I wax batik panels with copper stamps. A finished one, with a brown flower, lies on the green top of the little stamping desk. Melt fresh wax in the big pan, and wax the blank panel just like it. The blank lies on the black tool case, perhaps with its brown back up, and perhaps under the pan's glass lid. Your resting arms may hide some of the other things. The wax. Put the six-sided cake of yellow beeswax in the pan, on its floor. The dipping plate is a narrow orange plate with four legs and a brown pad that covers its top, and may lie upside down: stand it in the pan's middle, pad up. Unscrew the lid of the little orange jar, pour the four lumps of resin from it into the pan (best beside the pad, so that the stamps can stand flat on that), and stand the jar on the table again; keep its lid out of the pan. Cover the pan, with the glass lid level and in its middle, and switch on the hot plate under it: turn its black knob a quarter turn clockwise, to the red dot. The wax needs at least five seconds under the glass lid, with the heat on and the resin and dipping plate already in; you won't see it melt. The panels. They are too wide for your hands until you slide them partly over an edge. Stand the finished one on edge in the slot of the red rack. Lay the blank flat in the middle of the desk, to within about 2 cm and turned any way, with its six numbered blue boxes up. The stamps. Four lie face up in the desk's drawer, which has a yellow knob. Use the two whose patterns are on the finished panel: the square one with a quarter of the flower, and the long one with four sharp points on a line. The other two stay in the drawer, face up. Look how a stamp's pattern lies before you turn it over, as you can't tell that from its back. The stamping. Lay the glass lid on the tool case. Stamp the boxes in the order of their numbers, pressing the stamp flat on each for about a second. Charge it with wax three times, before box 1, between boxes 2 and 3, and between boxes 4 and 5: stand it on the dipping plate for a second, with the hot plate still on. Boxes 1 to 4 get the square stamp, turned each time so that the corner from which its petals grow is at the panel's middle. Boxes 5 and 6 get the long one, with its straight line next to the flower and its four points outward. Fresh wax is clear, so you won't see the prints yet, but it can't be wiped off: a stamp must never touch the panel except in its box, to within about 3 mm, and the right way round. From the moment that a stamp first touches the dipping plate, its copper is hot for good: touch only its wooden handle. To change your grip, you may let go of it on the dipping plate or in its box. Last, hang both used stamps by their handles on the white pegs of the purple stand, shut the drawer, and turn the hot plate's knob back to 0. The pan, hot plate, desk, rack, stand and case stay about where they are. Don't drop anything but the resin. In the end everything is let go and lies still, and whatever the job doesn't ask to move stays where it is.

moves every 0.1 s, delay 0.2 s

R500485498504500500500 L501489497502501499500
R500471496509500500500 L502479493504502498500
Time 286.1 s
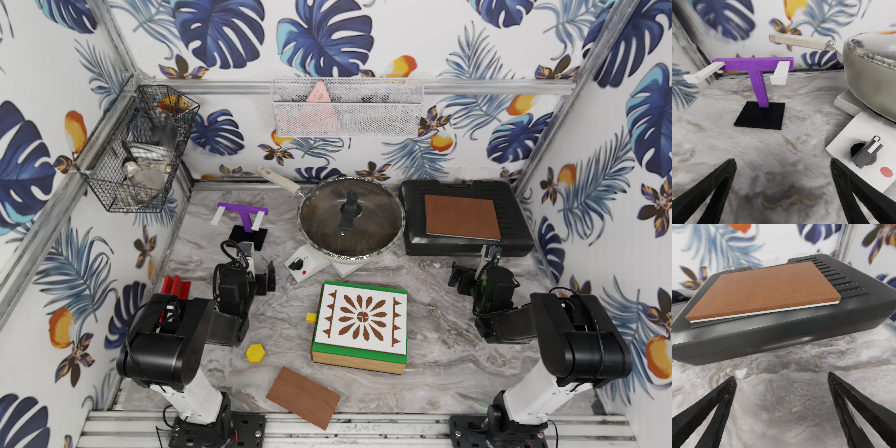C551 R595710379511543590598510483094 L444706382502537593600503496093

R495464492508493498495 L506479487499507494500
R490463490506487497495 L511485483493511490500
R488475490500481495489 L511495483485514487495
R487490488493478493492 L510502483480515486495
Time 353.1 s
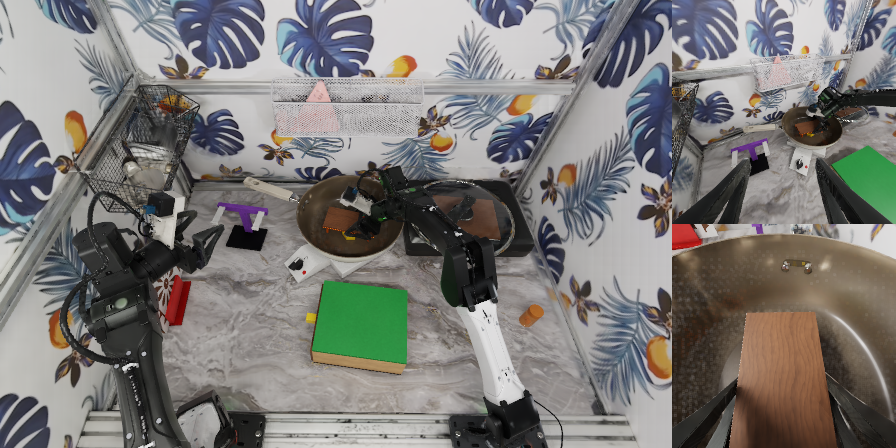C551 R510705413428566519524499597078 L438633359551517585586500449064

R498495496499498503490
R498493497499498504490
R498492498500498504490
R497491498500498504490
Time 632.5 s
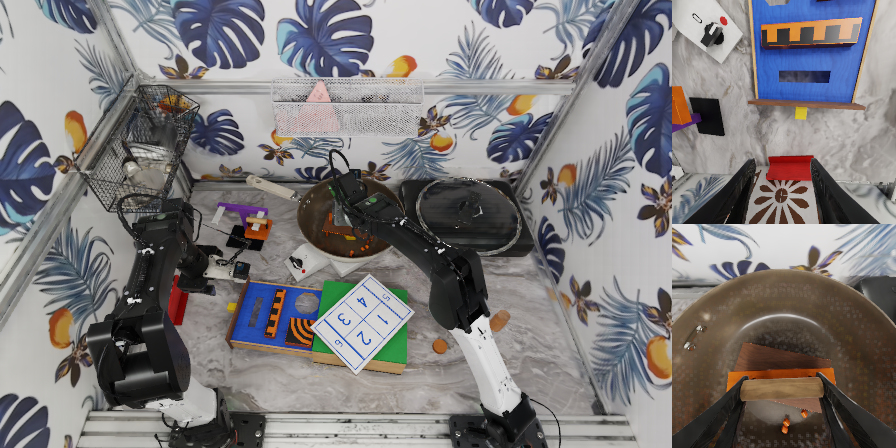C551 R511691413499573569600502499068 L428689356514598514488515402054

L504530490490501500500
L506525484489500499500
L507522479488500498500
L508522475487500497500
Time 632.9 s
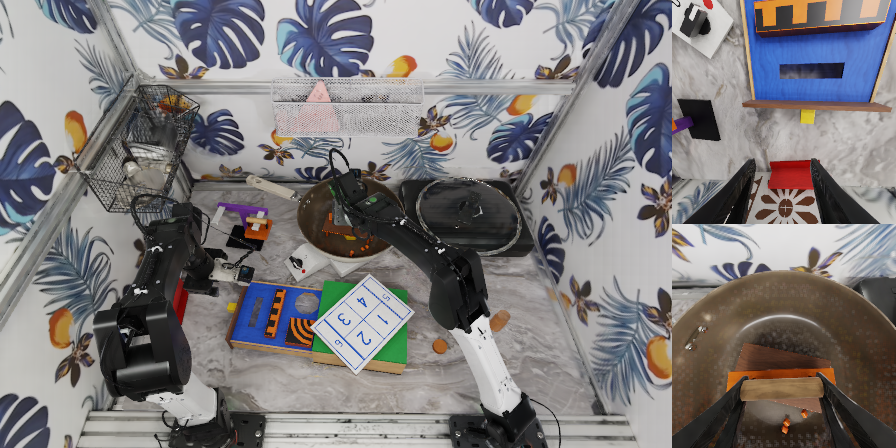C551 R511691413499573569600502499068 L428695358511599513486514402054

L508522473486500497500
L509522472485501496500
L509521472485501496500
L509520473486501496500
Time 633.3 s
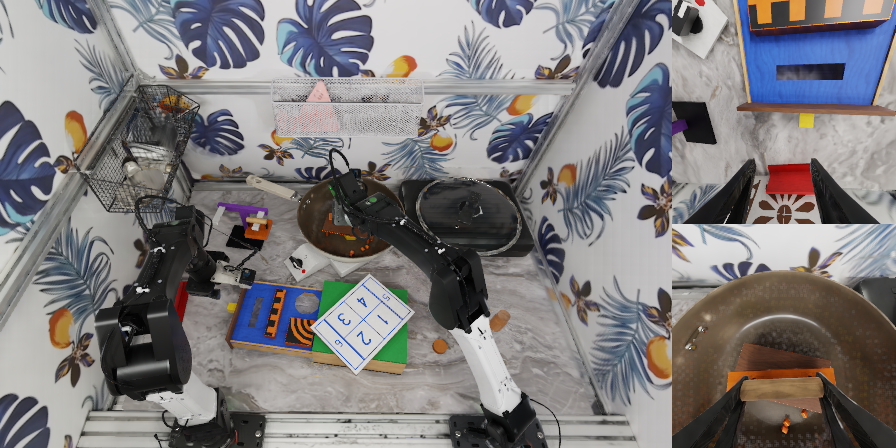C551 R511691413499573569600502499068 L429698358511599511486513402054

L509517474487501497500
L508515476488501497500
L507513477488500497500
L507513477488500497500
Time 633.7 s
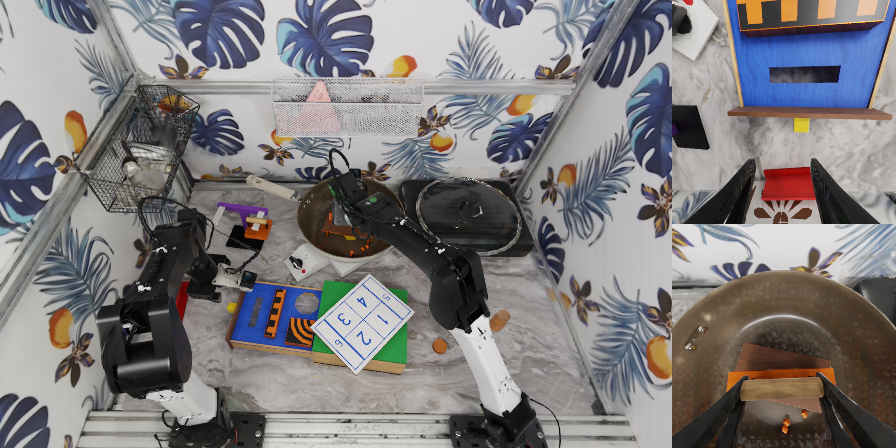C551 R511691413499573569600502499068 L429699356512599509486510402054

L507513477488500497500
L506512479489500497500
L505507483492500498500
L503502490495500498500
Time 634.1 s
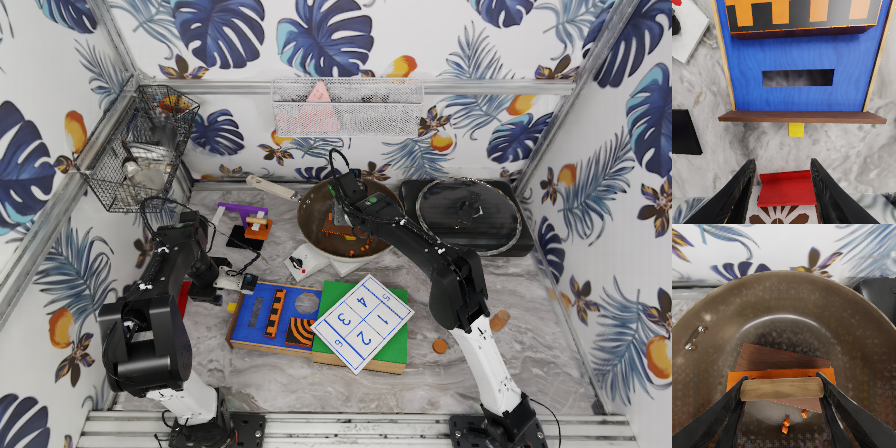C551 R511691413499573569600502499068 L430701354512599504485506401054

L502500495
L502499499
L501499501
L501499502
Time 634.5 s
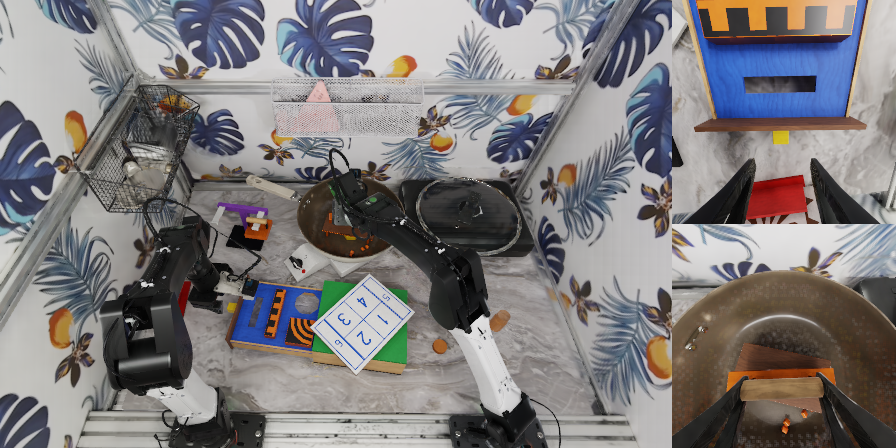C551 R511691413499573569600502499068 L431703350513599498486500401054

L500499502
L500499502
L500499502
L499499502
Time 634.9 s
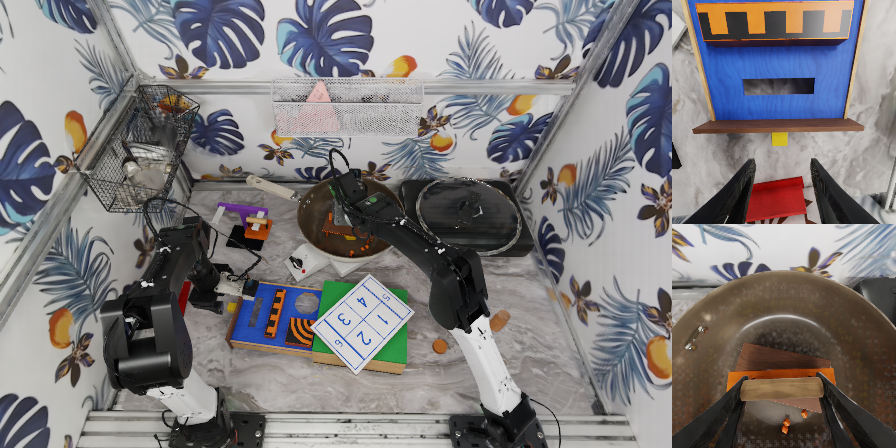C551 R511691413499573569600502499068 L431703350514599497486499401054

L499499502
L499499502
L500499502
R500503499 L500505507503500501500
R500506499 L500512512505500501500
R500508499499500499490 L501520511505499501500
R500507500 L503528506
R500506501499500499490 L504530502501499500500
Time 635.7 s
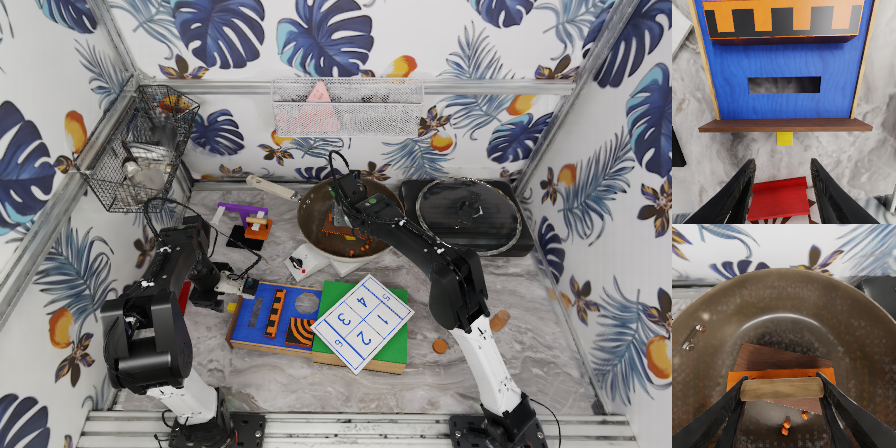C551 R511692413499573568600501499068 L431704352514599500486502401054

R500509501 L504528503
R500512500498500498490 L503521500500500500500
R500514500498500498490 L503515497499500500500
R500514500497500498490 L503509497
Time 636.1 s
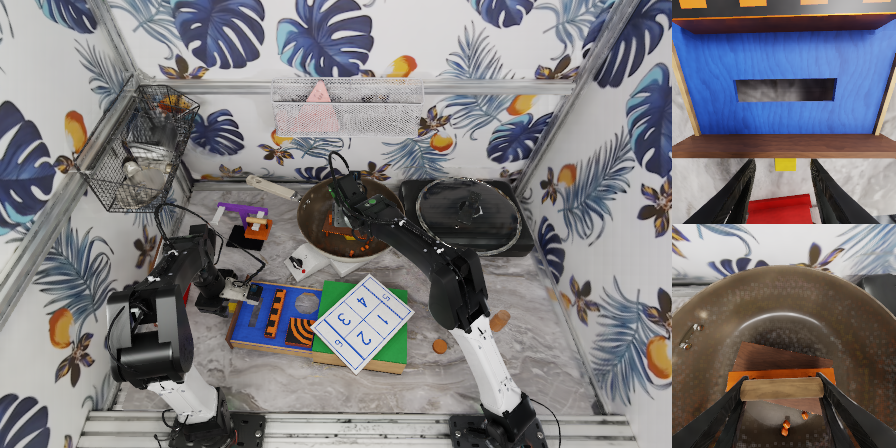C551 R511693413500573568600501499068 L432712352514599499486501401054

R500514500498500498490 L502506497
R500514500498500498490 L502505497
R500511500 L501505497
R500511500 L501505497499499500463
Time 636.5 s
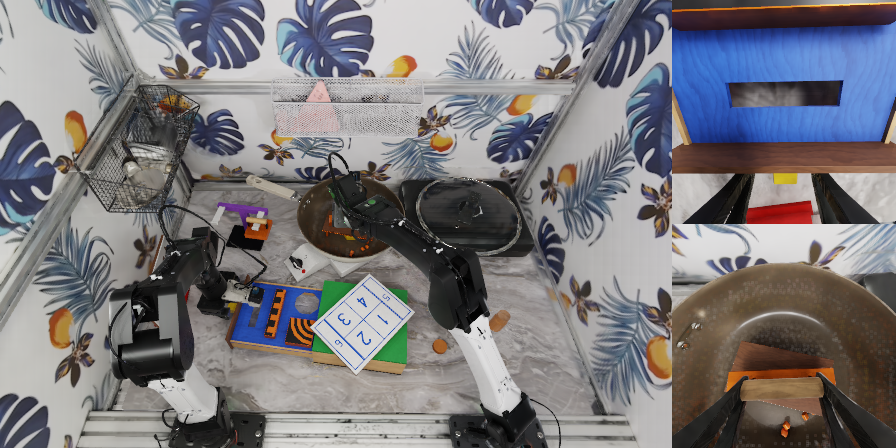C551 R511694413500573568600501499068 L432714351514599499485501401054

R500511500 L501505497499500500463
R500510500 L501504498499500500481
R500507500 L501503499
R500502500 L501503499
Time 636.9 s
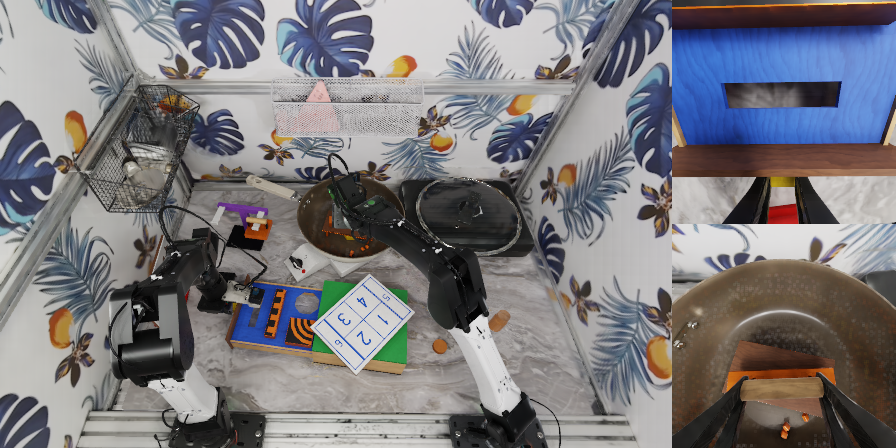C551 R511695413500574567600501499068 L433714351514599498486501401020

L501503499
L514502498500499494500
L527501497499498488500
L540501496499498483500
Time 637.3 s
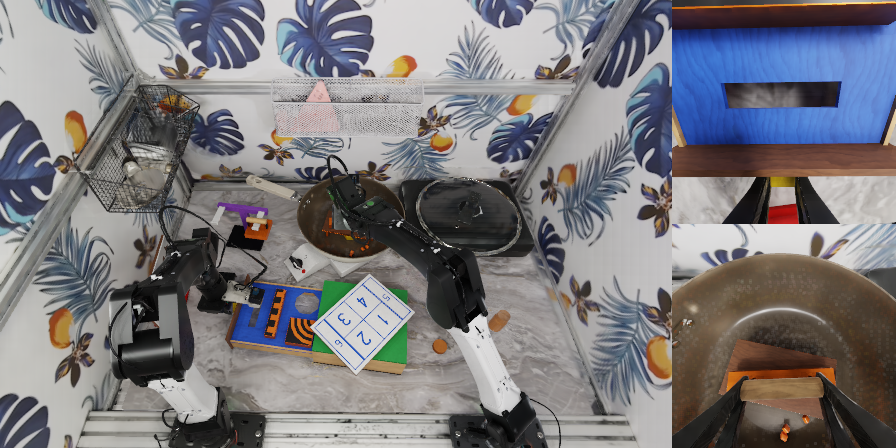C551 R511696413501574567600500499068 L433714351514599498486501401020

L550501496499498478500
L554500497499498476500
L554498498499498476500
L553497498499498476500
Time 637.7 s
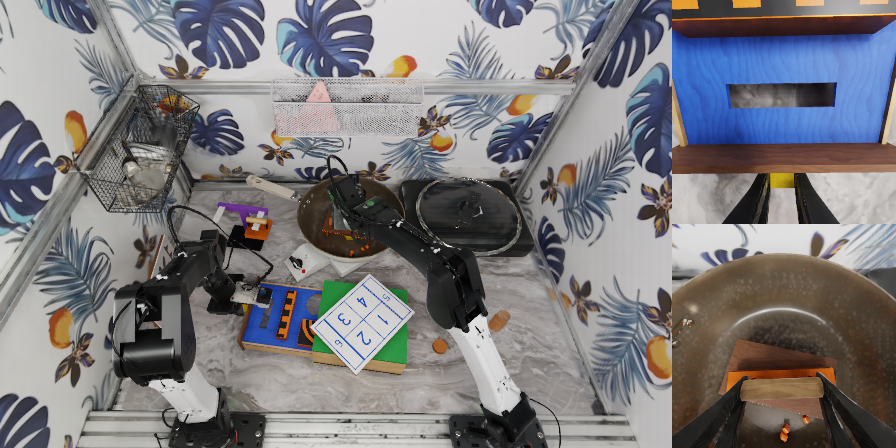C551 R511696413501574567600500499068 L442715350526597497485500401020

L554496499499498476500
L554495500499498475500
L555494500499497475500
L553494501499497475500
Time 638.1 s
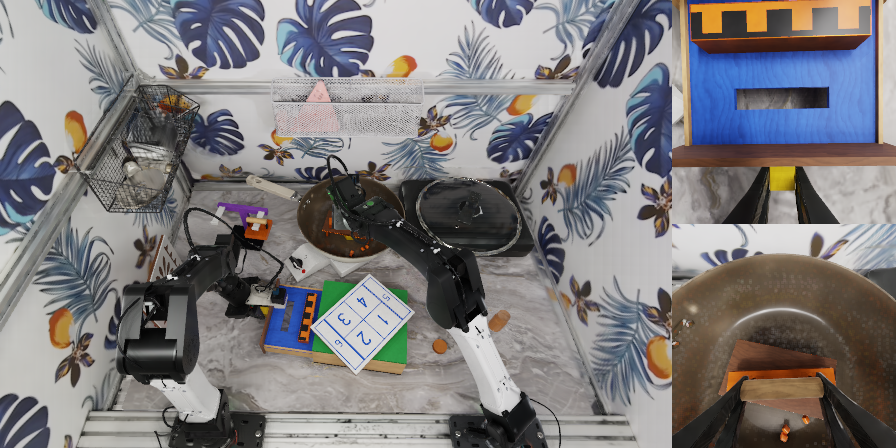C551 R511696413501574567600500499068 L456715347543590494485501401020

L551493501499497476500
L547493501499497479500
L544494502499498482500
L539495502499498487500
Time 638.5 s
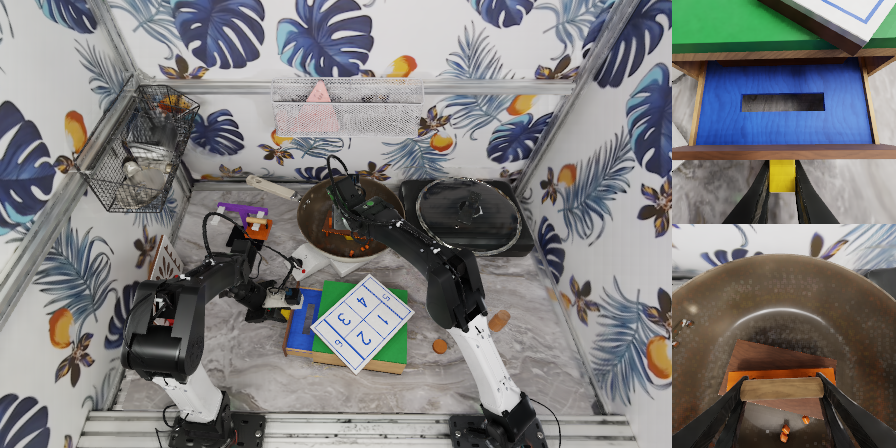C551 R511696413501574567600500499068 L470715345559580492486501401020

L535495502499498490500
L530496502500497493500
L526496503500497494500
L520496503500497496500
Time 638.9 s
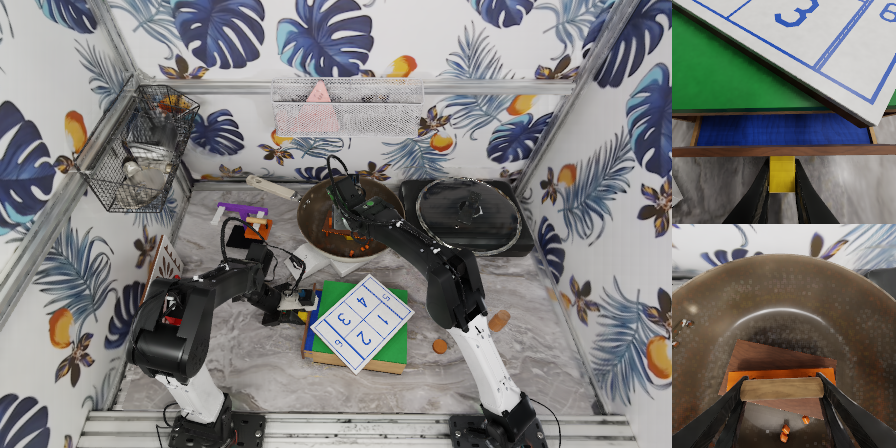C551 R511696413501574567600500499068 L481715344566575491485500401020

L515496501500498497500
L511496499500499497500
L510496498
L510496499
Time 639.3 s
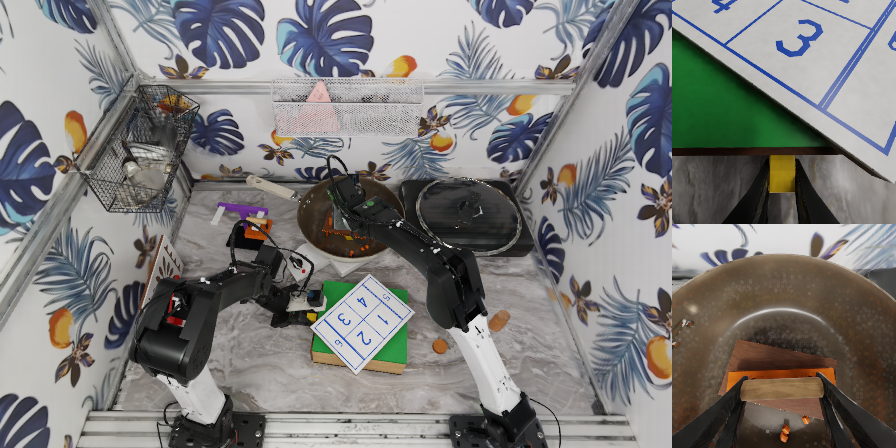C551 R511696413501574567600500499068 L485715343567573490486500401020

L510496499
L510496498
L510496499
L507496497499501497500
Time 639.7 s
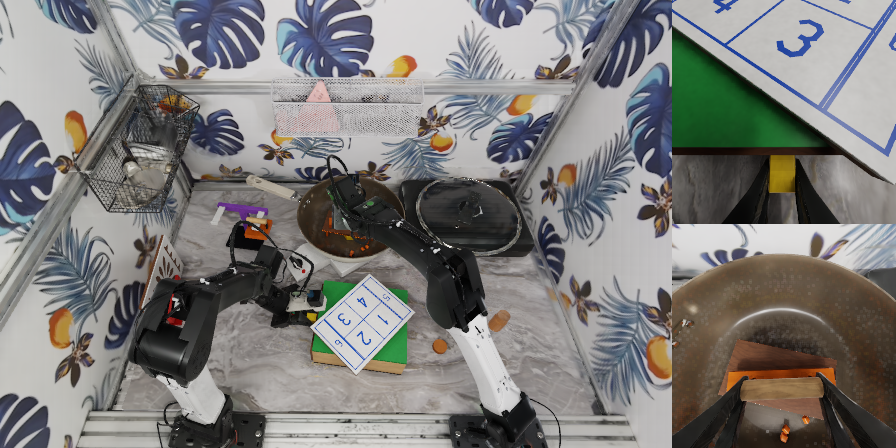C551 R511696413501574567600500499068 L485715343567573491487500401020

L504496496499502497500
L504496496499502497500
L503496499500501497500
L502496501
L502496501
L502496500
L502496500
L502496500
L502496500
L502496500
L503496500
L503496500
L503496500
L502496500
L502496500
L502496501
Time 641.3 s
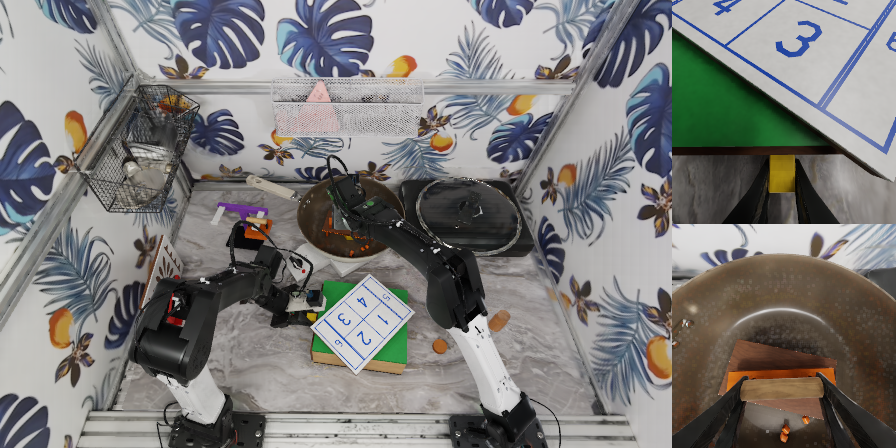C551 R511696413501574567600500499068 L485715343568573490486500401020

L502497500
R501503499499500499490 L502497500500500499525
R501505497498500499490 L502497500500500499525
R501506498 L500499502501499501515
R501506498 L497502504503499503500
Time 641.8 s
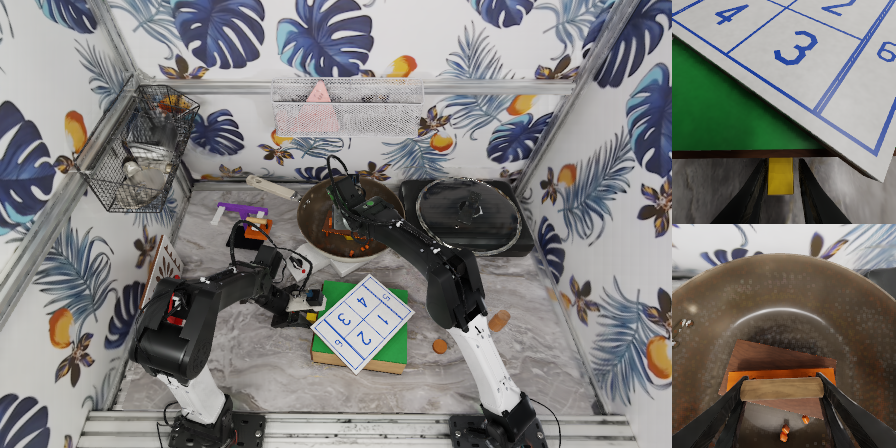C551 R511696413501574567600500499068 L486714342570570489485499401037

R501506498 L496503504503499504500
R501506498 L496503504503499504500
R501506498 L489497498501501504500
R501506498 L482490493498502504500
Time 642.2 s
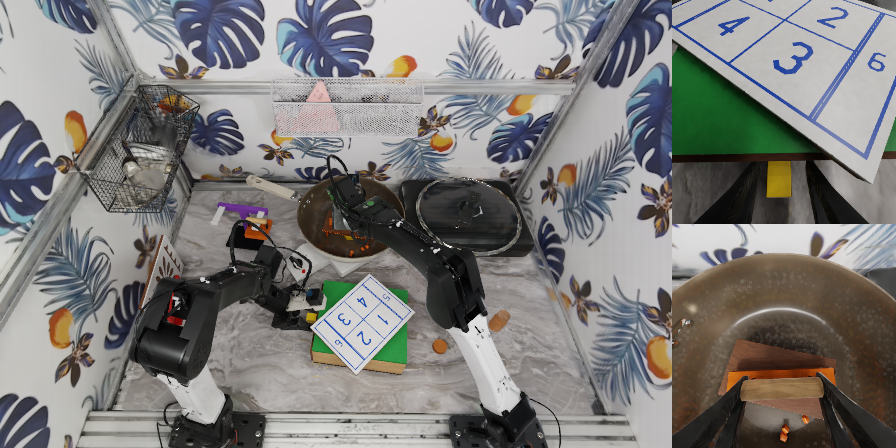C551 R512696413501574567600500499068 L487714342571569488485498401045

R501506498 L477480499499496502500
R501506498 L472473509501489501500
R500502500499500500490 L471471512502482500500
R499498502501500500490 L472471512502478499500
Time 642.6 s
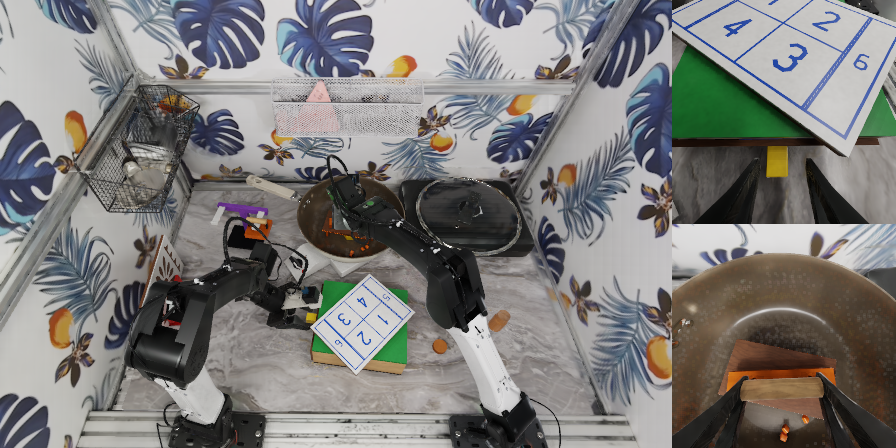C551 R512696413501574567600500499068 L483710342570570489487498401045

R499490502502500501490 L473474508501475499500
R499481503504501503490 L472479503498473498500
R500468502506501504490 L472482503497472498500
R501455501508501506490 L472483507497471498500
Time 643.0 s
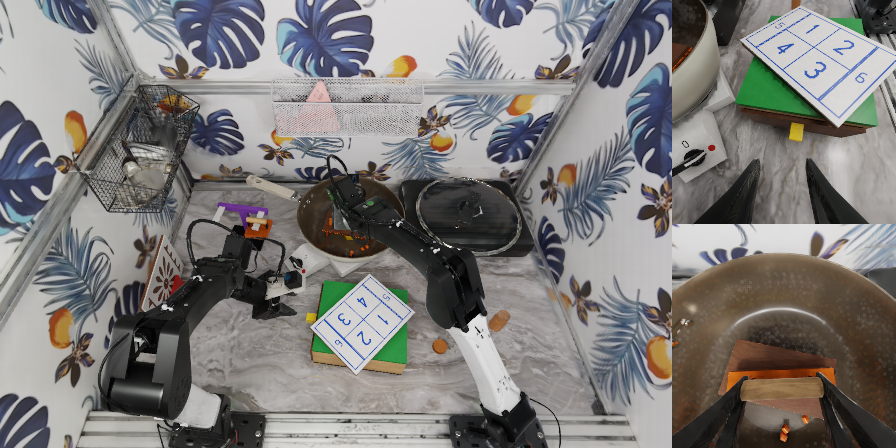C551 R512696413501574567600499499068 L475699347572569509509504400045

R508446492507507506490 L474484508498473499500
R515437482507513506490 L475486508498475499500
R518432480507516506490 L478490508498478499500
R517428474510518508490 L478492508498479499500
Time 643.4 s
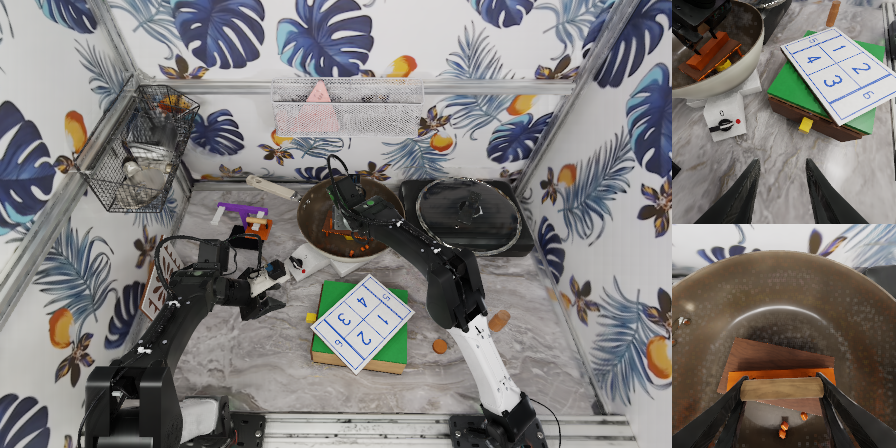C551 R513696412503575566600499497068 L467690348569566528535503406045

R516431469511519509490 L478492508499479499500
R516436468511519510490 L478491509500479499500
R518445464510519509490 L478490509500479500500
R521453463508519508490 L477490510500479500500
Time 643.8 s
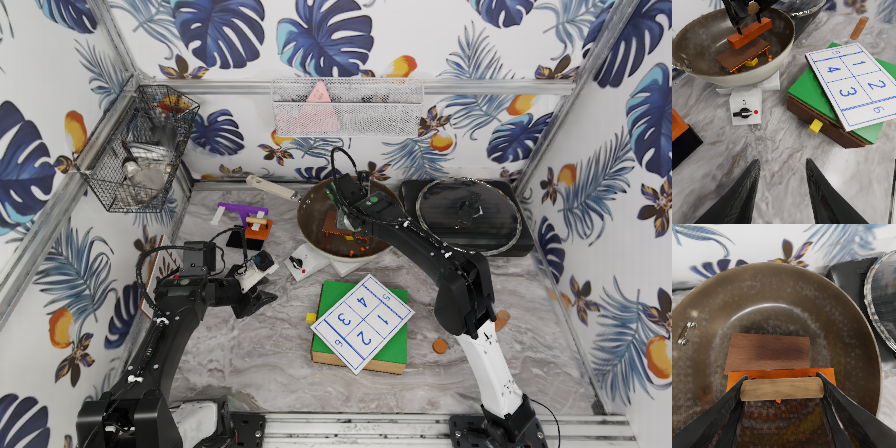C551 R516685403510575565599501483068 L462685350564565541552502415045

R524460459507519506490 L476489511500479500500
R519464472507515506490 L480493510501483500500
R520466470508515506490 L480490511502483500500
R521467467508516506490 L479487512503482500500
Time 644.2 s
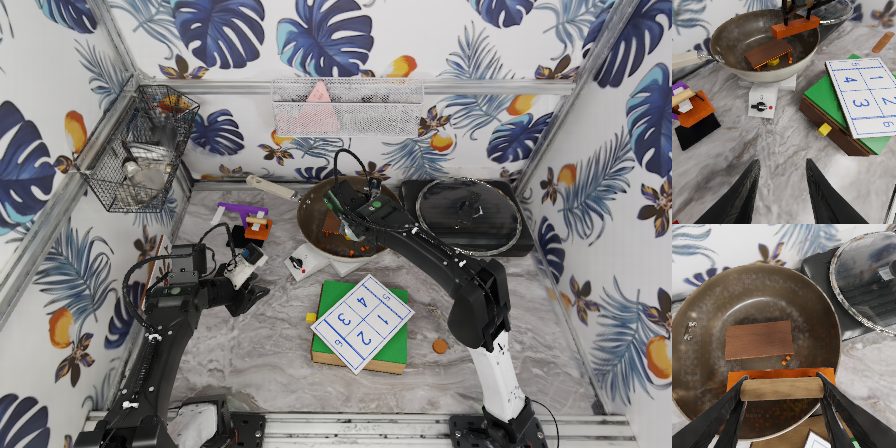C551 R520679391518575564595504469068 L457681351557564551567501425045

R524468459507517505490 L476484513503480500500
R518467470508514505490 L480487512503484501500
R520469469508515506490 L479484513504483501500
R523473467508516505490 L477481514505482501500
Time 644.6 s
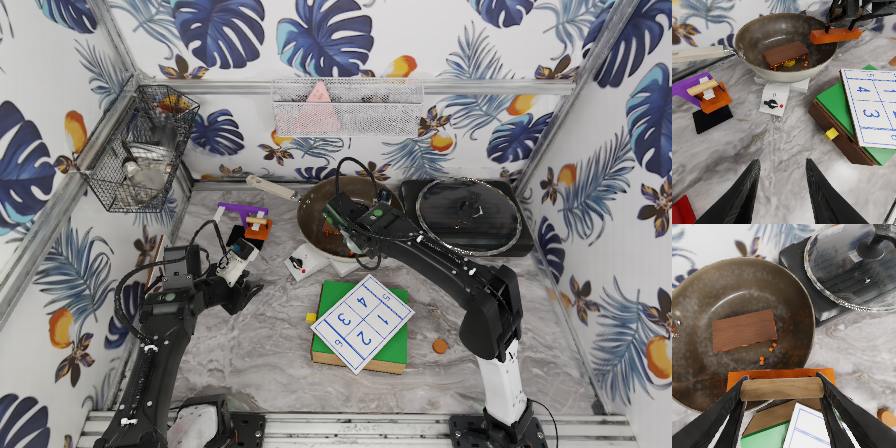C551 R523678381524576561590505457068 L453678352550564558577499436045

R526476458507517505490 L474476515506479501500
R520475468507513505490 L478479514506483502500
R520477468508515506490 L478478514506483501500
R522481467508517506490 L476478514505481501500
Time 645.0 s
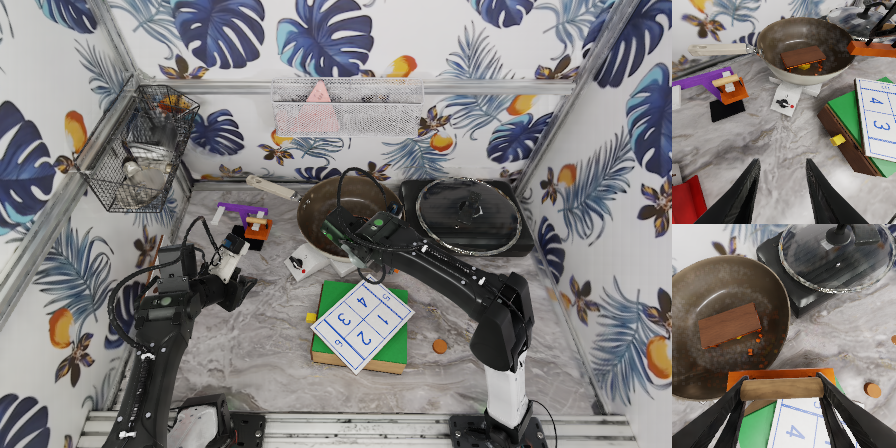C551 R527677370530576557584507447068 L449675353542563565585498447045

R524485460506518505490 L473475514506479501500
R519492462506517505490 L471472514506477501500
R515495470506515505490 L471473513506476501500
R512499477506513505490 L472475512505477501500
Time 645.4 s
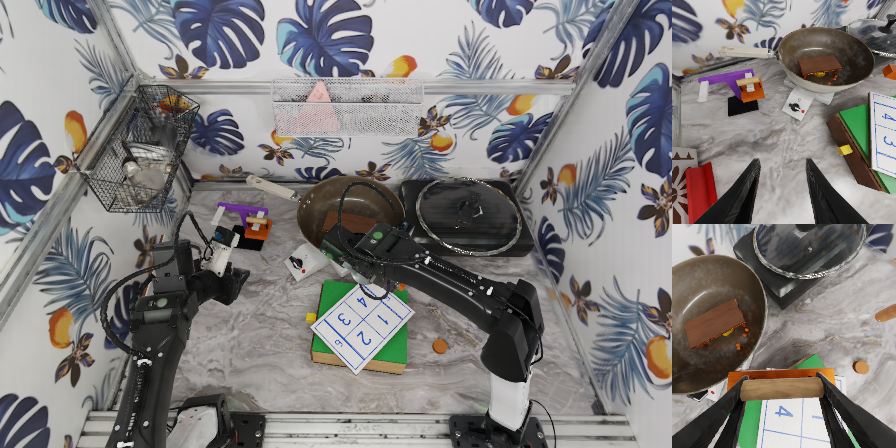C551 R530677359535577553576510436068 L445671355532562571592498460045

R510495486506509504490 L477481510505482501500
R508494491505506502490 L483483509505488501500
R507494495504503500490 L489486507505493502500
R507495496503501498490 L492485507505495502500
